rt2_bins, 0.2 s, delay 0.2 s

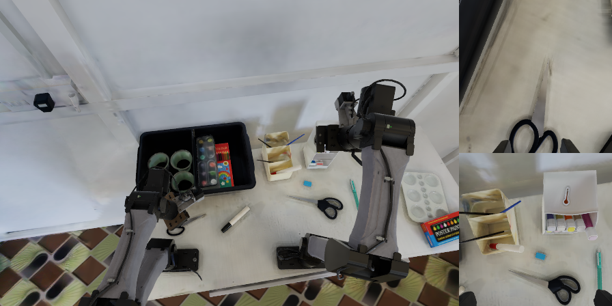R 271 -274 311, 48 1 -88, -2 -100 -2, 92. L 136 177 83, 14 -29 -95, -85 -52 3, 40. Camera -89 15 900, 49 0 -87, -2 -100 -2

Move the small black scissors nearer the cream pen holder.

0 128 128 128 128 128 128 0 129 129 124 129 125 122 146
